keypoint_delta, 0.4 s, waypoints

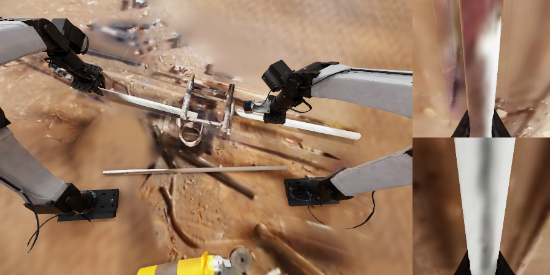R 269 536 216, 6 100 -3, 21 1 98, 26. L -410 528 323, -6 100 -2, 24 3 97, 24. Camera 554, 3 97 24, 100 -3 0

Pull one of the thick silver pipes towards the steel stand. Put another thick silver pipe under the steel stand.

R484501507504501526494500476 L561488474496498480509500527
